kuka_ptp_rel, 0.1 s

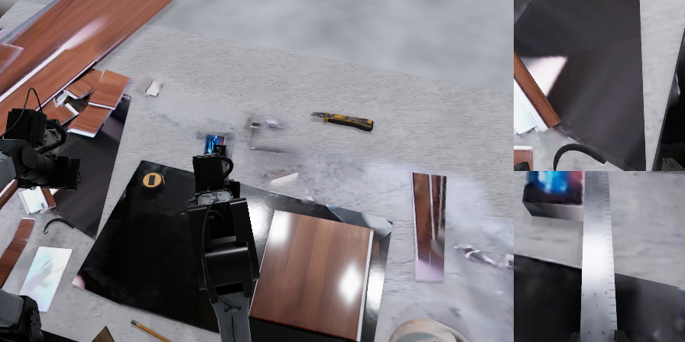R joints 27 118 69 1 10 10, 467 -19 38, 67 15 -73, 23 -97 1, 22. L joints 13 80 59 -41 -1 0, 327 312 139, 44 13 -89, 25 -97 -1, 82. Camera -194 -309 1035, 59 18 -79, 29 -96 0

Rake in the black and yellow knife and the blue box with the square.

R: PTP_REL {A1 -0.69, A2 0.91, A3 2.08, A4 -0.52, A5 -0.40, A6 -0.70}
R: GRIP(0.0)
L: GRIP(82.1)
